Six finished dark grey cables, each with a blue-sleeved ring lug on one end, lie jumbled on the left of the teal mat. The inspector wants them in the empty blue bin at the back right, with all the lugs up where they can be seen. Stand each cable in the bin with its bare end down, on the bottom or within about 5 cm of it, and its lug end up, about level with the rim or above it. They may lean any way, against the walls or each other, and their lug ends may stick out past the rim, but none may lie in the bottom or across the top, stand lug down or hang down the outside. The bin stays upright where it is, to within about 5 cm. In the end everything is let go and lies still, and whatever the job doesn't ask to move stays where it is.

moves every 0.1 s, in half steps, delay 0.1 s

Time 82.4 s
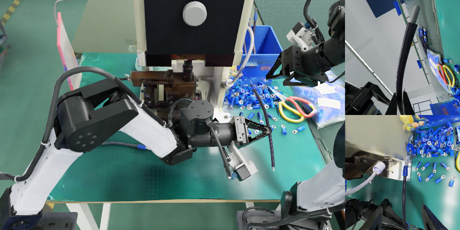C549 R565622385456582536589544510054 L561641360600498508498591542006

R495512497 L510484497505504495495
R496508499 L506494497
R496506499 L503500495
hold
hold
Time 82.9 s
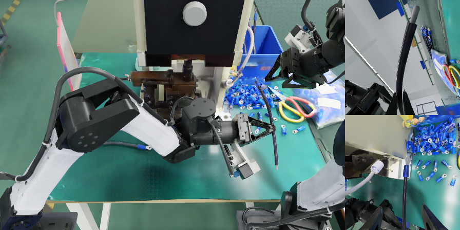C549 R564623385455582535589545509054 L563639360600497506501590544006

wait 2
R495514505498502502500
R492528511497506505500
R489538518497510505500
R489542518495512505500
R484544517495510505500
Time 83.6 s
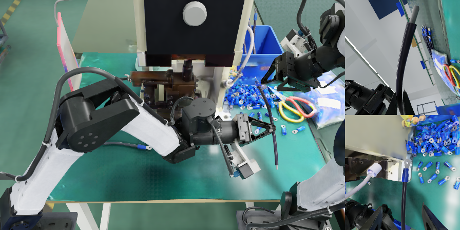C549 R562629388454582535588546508054 L563639360600496506501590544006

R482544517494508503500
R484538515494506501500
R488532512496506499500
R496524511498506498500
R499518508497506496500
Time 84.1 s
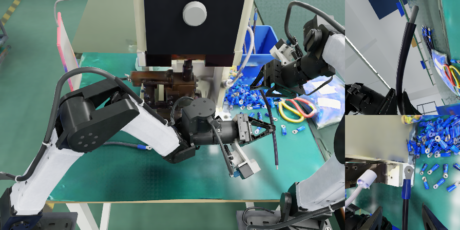C549 R558636390453581534587549506054 L563639360600496506501590544006

R503510506497504496460
R505506505499504496460
R509504505499504496468
R507502503502502498486
R502500502500502500494
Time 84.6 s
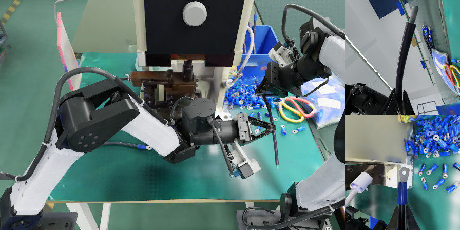C549 R558638391454582534588547504007 L563639360600496506501590544007

R502500502500502500494
R502498502500500500494
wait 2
L500500500500500500529
L500500500500500500529
L500500500500500500519
R500496502
R500496502
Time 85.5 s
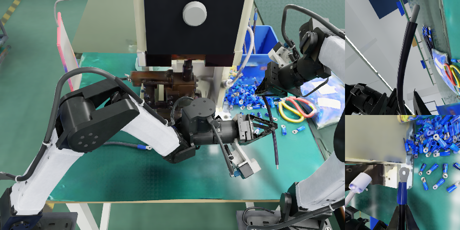C549 R558638391454582534588547503007 L563639360600496506501590544034

R500496502
R500496502 L476504500
R498496502 L455504497
R500486514506502499495 L426510495497500505500
R502478526510502497495 L409500500495498505500
R507464543516504496495 L404470507488496502500
R509454557519506495495 L404462509483494505500
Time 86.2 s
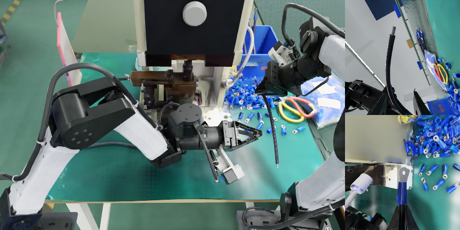C549 R559636394455581537588547505007 L549643360600501507496591541034

R508448564521508493495 L404468509475492508500
R508448566519508493495 L404480509469492511500
R508448568519510493495 L404486509467490511500
R510448567521510491495 L404490507465490511500
R510448565521510491495 L404490505465490509500
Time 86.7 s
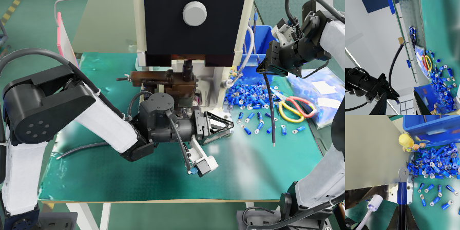C549 R559627406458577548589544508007 L533641363599511513486596524034

R512446565521510491495 L404492505465488507500
R512446567521510493495 L403496503463488508500
R510446567521512493495 L403500501463488508500
R510446567521512493495 L403498499463486508500
R510446565521512493495 L402500497463486508500
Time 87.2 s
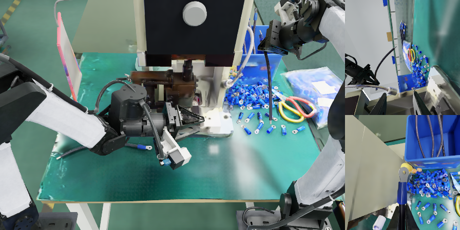C549 R561617418462571560591539511007 L515641365596522519477597500034

R512446567521512493495 L404500496464486505500
R512446567521512493495 L406504496464484503500
R510446567521512493495 L406510492464484503500
R510444565521512493495 L407512490462484504500
R510444567521512493495 L407512488464484501500
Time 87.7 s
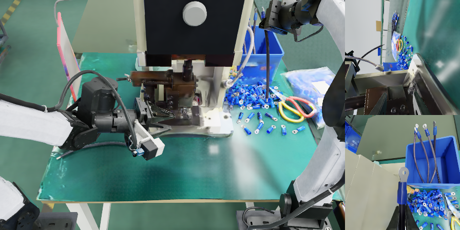C549 R562608431467563570593535512007 L496641367591533525474593474034

R512444567523512492495 L409512488464482499500
R513448569523512494495 L410516483464482499494
R511450569523512494495 L410518483464480499494
R511452571523512494495 L412518483464480499500
R509454571523512494495 L414518483463478498500
